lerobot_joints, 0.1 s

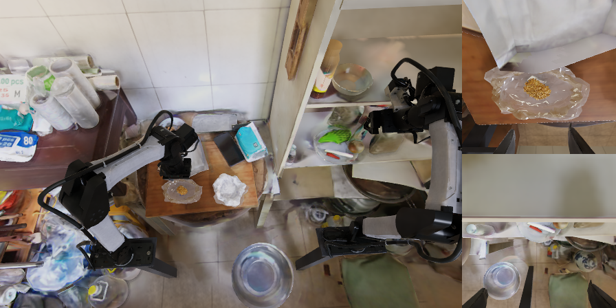R joints -13 78 99 -84 -5 -12, 279 -447 320, 48 -1 -88, 0 -100 1, 92. L joints -39 101 78 -69 0 -38, 239 203 105, -2 2 -100, -3 -100 -2, 46. Camera -150 22 933, 50 -1 -87, -5 -100 -2
{"right_j1.pos": -13.1, "right_j2.pos": 78.1, "right_j3.pos": 99.3, "right_j4.pos": -83.7, "right_j5.pos": -5.4, "right_j6.pos": -11.6, "right_grip.pos": 100, "left_j1.pos": -39.4, "left_j2.pos": 100.8, "left_j3.pos": 77.5, "left_j4.pos": -68.7, "left_j5.pos": 0.3, "left_j6.pos": -37.6, "left_grip.pos": 50}

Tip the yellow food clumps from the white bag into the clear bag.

{"right_j1.pos": -13.1, "right_j2.pos": 78.1, "right_j3.pos": 99.3, "right_j4.pos": -83.7, "right_j5.pos": -5.4, "right_j6.pos": -11.6, "right_grip.pos": 100, "left_j1.pos": -39.4, "left_j2.pos": 99.5, "left_j3.pos": 77.0, "left_j4.pos": -68.4, "left_j5.pos": 0.5, "left_j6.pos": -37.5, "left_grip.pos": 50}
